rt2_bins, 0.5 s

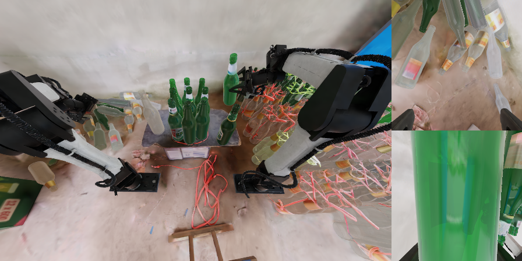R 400 -167 470, 28 85 -45, -95 19 -23, 65. L 327 562 358, 57 20 -80, 77 -48 43, 91. Camera -84 4 784, 56 1 -83, 1 -100 0

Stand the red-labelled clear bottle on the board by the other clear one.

0 126 129 87 148 142 130 188 130 144 80 129 164 103 6
